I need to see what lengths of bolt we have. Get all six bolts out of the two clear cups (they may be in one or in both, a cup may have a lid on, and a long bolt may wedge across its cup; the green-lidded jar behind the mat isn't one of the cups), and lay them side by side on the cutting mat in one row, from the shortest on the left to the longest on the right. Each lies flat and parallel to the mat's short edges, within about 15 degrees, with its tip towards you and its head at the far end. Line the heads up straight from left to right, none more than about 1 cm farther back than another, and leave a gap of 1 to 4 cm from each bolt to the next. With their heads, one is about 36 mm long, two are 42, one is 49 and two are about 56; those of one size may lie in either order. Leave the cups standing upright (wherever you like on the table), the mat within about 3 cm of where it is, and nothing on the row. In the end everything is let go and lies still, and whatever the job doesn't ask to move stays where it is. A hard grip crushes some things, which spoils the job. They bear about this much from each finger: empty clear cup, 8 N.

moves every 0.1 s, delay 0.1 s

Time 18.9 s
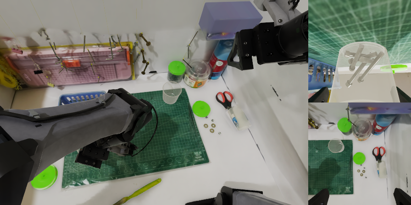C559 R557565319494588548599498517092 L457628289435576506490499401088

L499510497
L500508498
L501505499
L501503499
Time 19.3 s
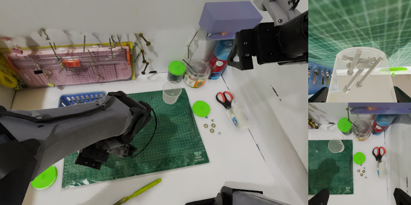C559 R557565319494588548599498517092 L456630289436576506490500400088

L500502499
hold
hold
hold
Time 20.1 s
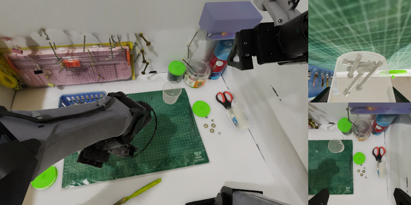C559 R557565319494588548599498517092 L457630288436577506491500400068

hold
hold
hold
L499499500500500500506
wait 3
L499487500
L499475500
L500476500
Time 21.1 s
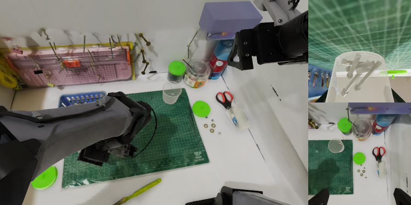C559 R557565319494588548599498517092 L456630288436576505491498400068

L502478502
L502482502
L501484503503500498500
L502485504503500498500
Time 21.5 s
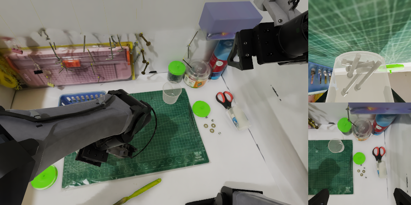C559 R557565319494588548599498517092 L456627287435576504491497400068

L503487504503500498500
L502493502
L500498500
hold
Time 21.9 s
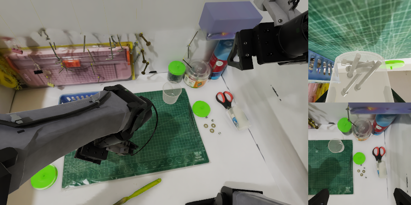C559 R557565319494588548599498517092 L457624288436577506491499400068

hold
hold
L511498507500499492500
L521496514499498484500
L531494520499497477500
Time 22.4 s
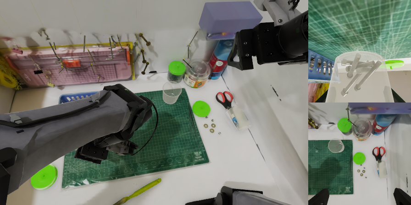C559 R557565319494588548599498517092 L459623290440579505492500400068

L534494522497497473500
L536498520497498472500
L539501520496499470500
L541505521497499470500
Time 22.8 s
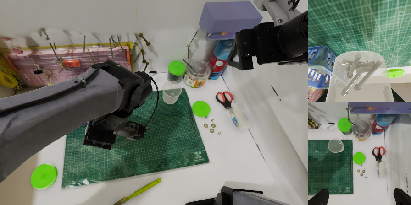C559 R557565319494588548599498517092 L466621295457590502497501400068

L544507524499499469500
L546510527500499468500
L548513529500499467500
L550515532501499467500
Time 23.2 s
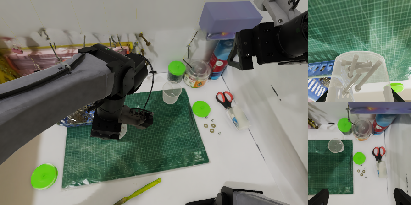C559 R557565319494588548599498517092 L474619300481598499500499400068

L552517534501499466500
L553519535502499466500
L554519536503499465500
L554519538504499465500
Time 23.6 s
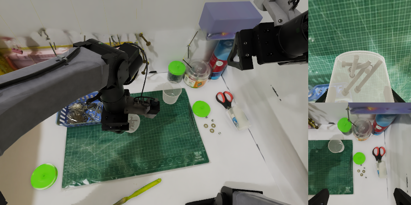C559 R557565319494588548599498517092 L485623306510599498505497400068

L555520538505499464500
L554522537505498464500
L553524535505498464500
L546523529504498465500
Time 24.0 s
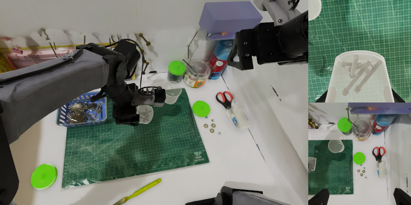C559 R557565319494588548599498517092 L496627314537593501507498400068

L540521525504499465500
L531514520504499466500
L525509516505500466500
L522505512506501467500
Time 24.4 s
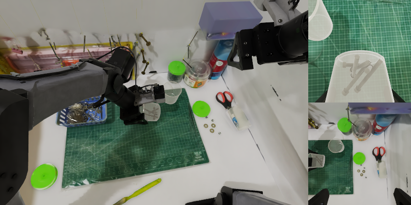C559 R557565319494588548599498517092 L502632318558581503511496401068

L520503510506502467500
L523499507507503469500
L525497505507503470500
L530496500507504474500
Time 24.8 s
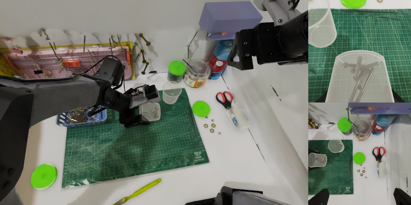C559 R557565319494588548599498517092 L504634318574567506513496401068

L533495497507504476500
L535494495507504478500
L537494492506504479500
L537494490506504479500
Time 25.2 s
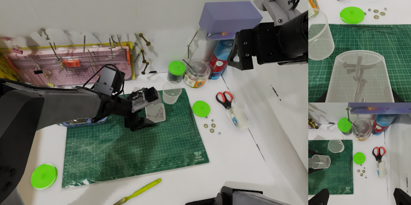C559 R557565319494588548599498517092 L511634316583556509513496401068

L535493490506504480500
L534492490506504480500
L533491489507504480500
L532490488507504480500
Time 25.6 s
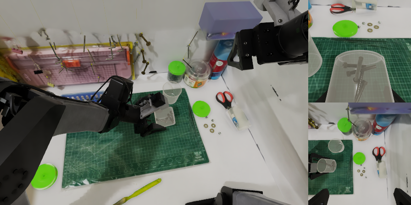C559 R557565319494588548599498517092 L518634313588547510514495401068

L531490487507504481500
L531488487507504481500
L530488486507504482500
L530484486507504485500
